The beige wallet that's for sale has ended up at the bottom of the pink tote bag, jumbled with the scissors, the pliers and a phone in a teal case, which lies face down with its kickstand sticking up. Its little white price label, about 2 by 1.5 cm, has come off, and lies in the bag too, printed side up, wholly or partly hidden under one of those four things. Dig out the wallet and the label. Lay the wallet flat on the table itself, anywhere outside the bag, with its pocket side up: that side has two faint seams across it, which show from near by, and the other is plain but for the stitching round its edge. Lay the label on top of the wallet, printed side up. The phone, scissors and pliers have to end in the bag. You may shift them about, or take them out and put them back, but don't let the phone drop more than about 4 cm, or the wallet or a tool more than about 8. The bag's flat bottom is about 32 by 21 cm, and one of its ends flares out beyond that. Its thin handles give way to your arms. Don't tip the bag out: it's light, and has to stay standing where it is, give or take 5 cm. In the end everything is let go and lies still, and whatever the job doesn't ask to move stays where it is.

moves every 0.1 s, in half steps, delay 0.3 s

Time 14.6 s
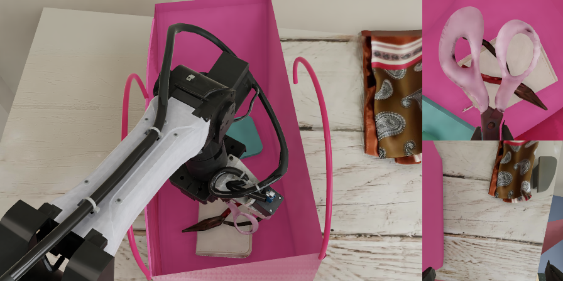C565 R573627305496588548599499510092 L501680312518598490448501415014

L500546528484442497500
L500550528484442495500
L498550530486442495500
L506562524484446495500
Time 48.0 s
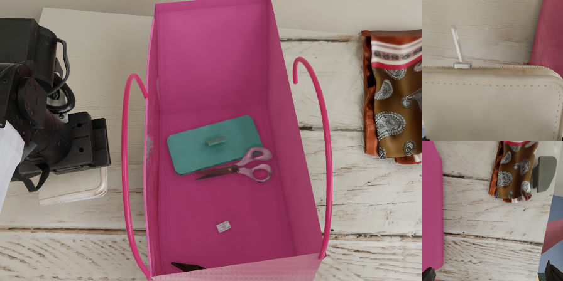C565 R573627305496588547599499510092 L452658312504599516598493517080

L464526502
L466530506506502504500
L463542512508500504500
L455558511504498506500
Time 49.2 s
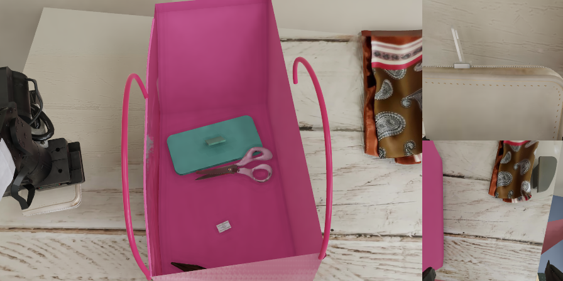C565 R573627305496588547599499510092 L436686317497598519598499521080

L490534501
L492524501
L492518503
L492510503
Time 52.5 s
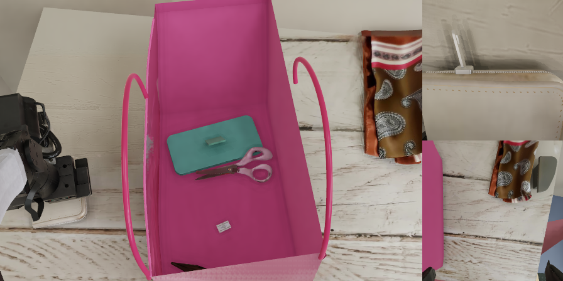C565 R573627305496588547599499510092 L434701317499599511598499520089

L490496533482500499500
L490494535482498499500
L488494537480498499500
L487494541482498499500
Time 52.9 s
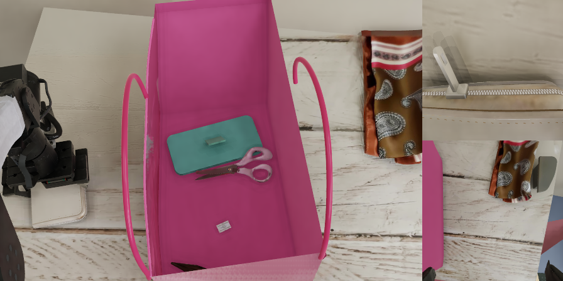C565 R573627305496588547599499510092 L434701317504599487598498519089

L487492541482498499500
L487492541482498499500
L490492537492498501500
L490492531
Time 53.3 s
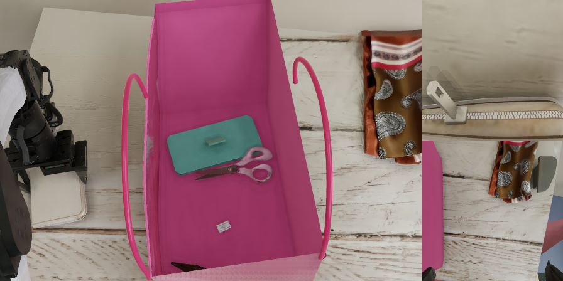C565 R573627305496588547599499510092 L434700319508595469598498519089

L492492528508496504500
L493492522508496504500
L493492522508496504500
L493494520508496504500
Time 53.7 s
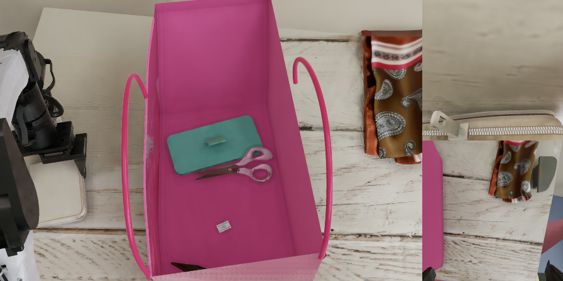C565 R573627305496588547599499510092 L433700321509592462598498519089

L493492520508496504500
L493492520508496504500
L493492520508496504500
L493492520508496504500
L493492520508496504500
L495494518508496504500
L495494510504498504500
L498494504
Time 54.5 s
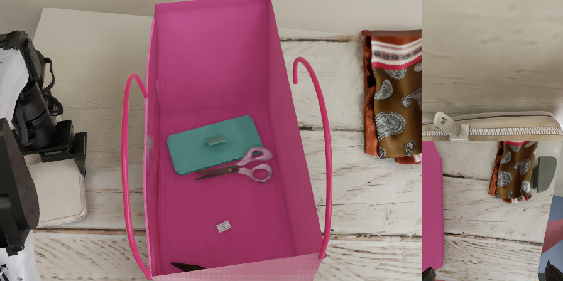C565 R573627305496588547599499510092 L433700322508593464598499519089

L498494504
L498494504
L498494504
L500494502
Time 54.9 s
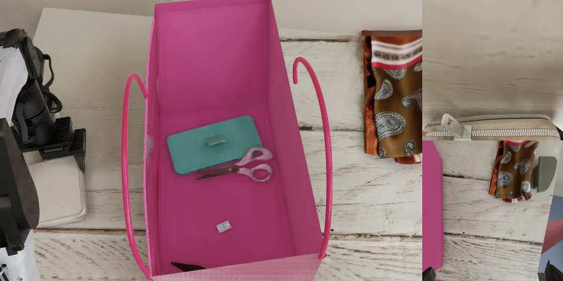C565 R573627305496588547599499510092 L433700323508593465598499520089

L500496502
L500496502
L502496502
L502496500
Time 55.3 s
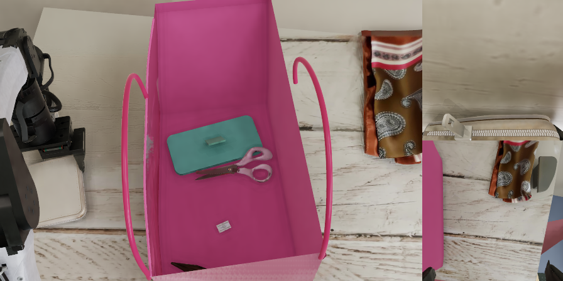C565 R573627305496588547599499510092 L432700324507593465598500520089

L502496500
L502496500
L502496500
L502496500
L502496500502500500495
L502496500502500500495
L502496500500500500495
L500496500500500500495
L500496500500500500495
L500496500502500500495
L500496500502500500495
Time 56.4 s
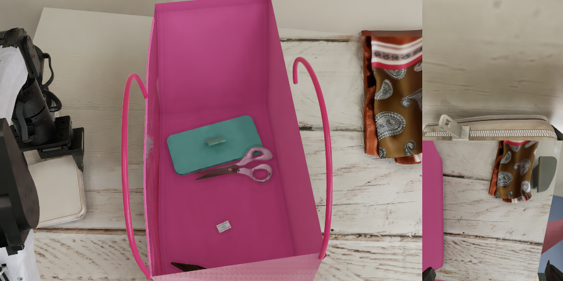C565 R573627305496588547599499510092 L432700324507593465598500520084

L500496500500500500495
L500496498500500500495
L499478510516502503509
L497460518532502506500
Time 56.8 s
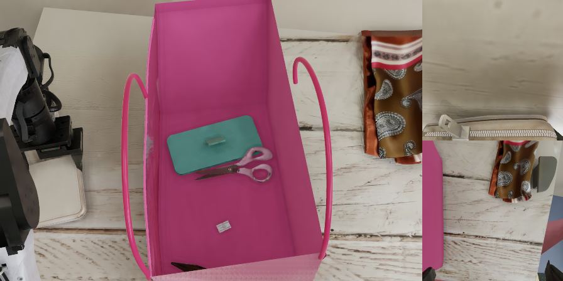C565 R573627305496588547599499510092 L432700324507594465598500520081

L494442526546502509500
L494428528551502511500
L497418518550502509500
L499416510546502509500
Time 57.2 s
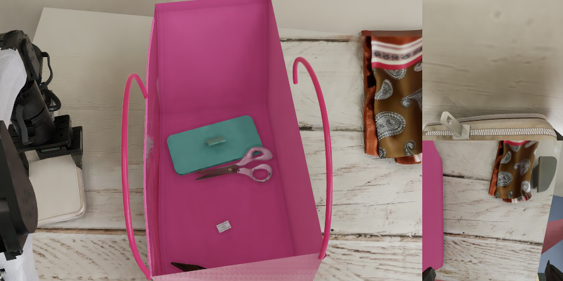C565 R573627305496588547599499510092 L432699327505597478598500520081

L501418510546502507500
L501420510546502507500
L501426510546502507500
L503432510548504507500
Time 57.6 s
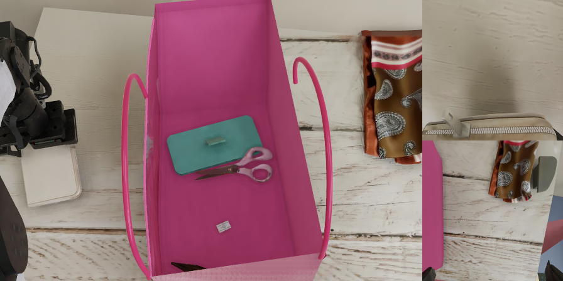C565 R573627305496588547599499510092 L430690334498600506598501520081

L503444510548504507500
L505454508546504507500
L505462508544504507500
L507466508544504509500
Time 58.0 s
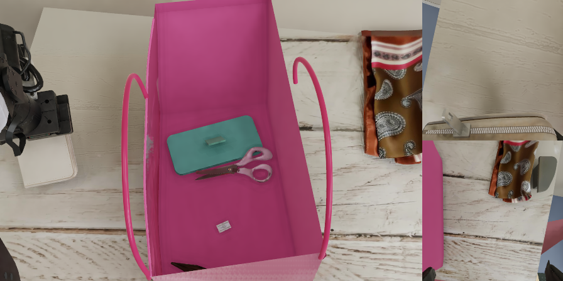C565 R573627305496588547599499510092 L429682340492594534598501521081

L507466510544504509500
L509466511544504507500
L511466511544504507500
L511466511546504507500
